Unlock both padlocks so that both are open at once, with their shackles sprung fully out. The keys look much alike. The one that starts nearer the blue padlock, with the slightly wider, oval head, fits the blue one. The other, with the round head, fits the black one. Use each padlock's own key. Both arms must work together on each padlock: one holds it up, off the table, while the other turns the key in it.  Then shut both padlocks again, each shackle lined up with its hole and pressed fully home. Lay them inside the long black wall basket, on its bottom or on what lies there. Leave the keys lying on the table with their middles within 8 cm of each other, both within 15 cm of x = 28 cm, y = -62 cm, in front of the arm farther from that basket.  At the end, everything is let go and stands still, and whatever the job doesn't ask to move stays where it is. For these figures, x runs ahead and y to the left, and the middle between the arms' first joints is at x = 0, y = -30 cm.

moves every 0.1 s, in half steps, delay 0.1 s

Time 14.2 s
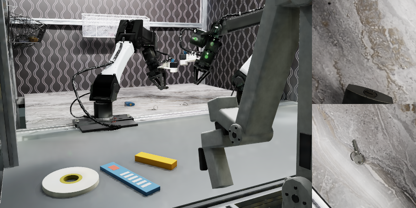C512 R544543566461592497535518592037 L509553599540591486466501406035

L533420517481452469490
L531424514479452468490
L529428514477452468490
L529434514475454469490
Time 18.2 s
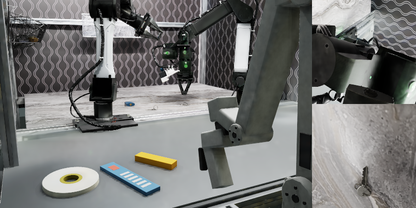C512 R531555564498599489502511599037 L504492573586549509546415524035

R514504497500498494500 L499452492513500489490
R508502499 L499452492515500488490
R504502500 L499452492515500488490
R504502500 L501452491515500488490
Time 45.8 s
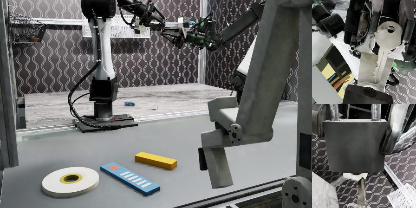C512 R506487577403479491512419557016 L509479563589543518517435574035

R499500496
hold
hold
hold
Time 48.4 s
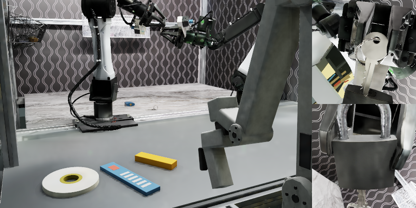C512 R505487575402481493511420560016 L509478563589542517517435574034

R504486494507498506490
R506486493507498506490
R504486494507498506490
R504486494507498506490
R504486494507498506490
R506486493507498506490
R506486493507498506490
R504486494507498506490
R504486494507498506490
R504486494507498506490
R504486494507498506490
R504486494507498506490
R504486494507498506490
R504486494506498504490
R504488494506498504490
R505488496
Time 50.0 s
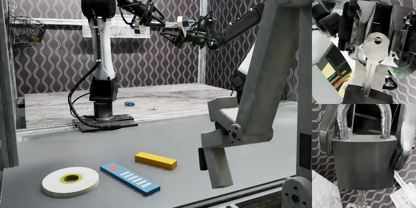C512 R505486575402480493512420559016 L509478563589542517517435574034

R505488496
R503490497
R503492501
R504494505
R504494509
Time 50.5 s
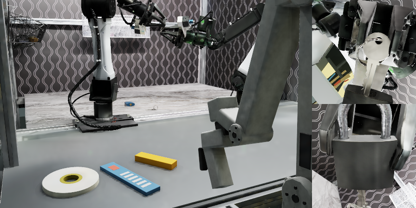C512 R506486575402480493512419558016 L509478563589542517517435574034

R501498513
R499502513
R500504515
R500504511
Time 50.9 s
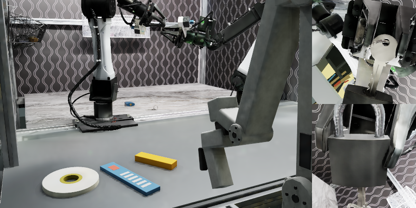C512 R506486576403478490513418556016 L509479563589543518517435574034

R500504506
R499506503492502497490
R499506503492502497490
R499504503492502497490
R500504500492502497490
R502502499492502497490
R501500497492502497490
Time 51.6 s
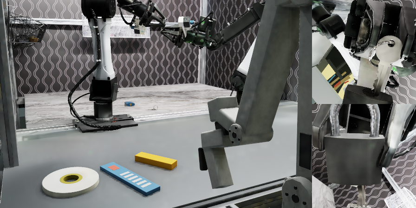C512 R506485576403478490513418555016 L509479563589543518517435574034

R500502496494502496490
R500502494494502496490
R501500491494500496490
R500500489
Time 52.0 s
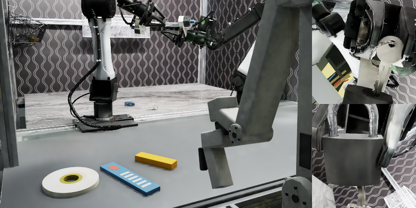C512 R506485576403478491514418556016 L509478563589542517517435574034

R501500491
R501500491
R501500491
R499500492
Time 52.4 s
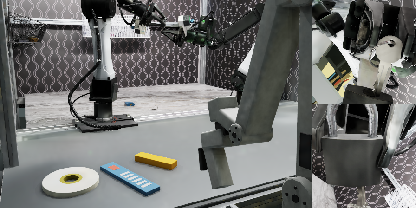C512 R506485576403479492514419556016 L509478562589542517517435574034

R499500492
R499500492
R499500492
R499500492
R501498491
R502498493
R502498493
R500498496
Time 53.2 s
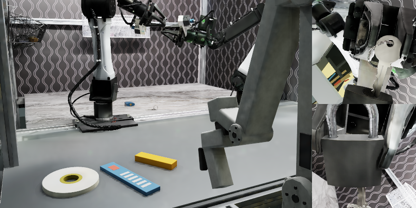C512 R506485575402479493513419557016 L509478562589542517517435574034

R500496496
R500496494
R500496494
R500496496
R502496493
R502496493
R502496493
R502496493
R502496493
R502496493
R500496496
R500496496
R500496496
R501500502
R501506508
R499510513
R499516520
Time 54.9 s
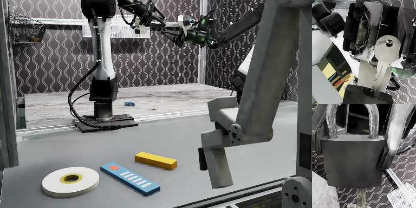C512 R506485575402480492512419557016 L509478562589543517517435574034

R499520526
R501524530
R501522523
R501522519495506498490
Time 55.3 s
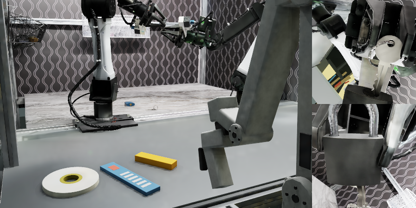C512 R506485576403478488512418556016 L509479563588543518517435574034

R500522517494506496490
R501522519494508496490
R502520516494508496490
R503518512494508496490
R502516510494508496490
R503516507494508496490
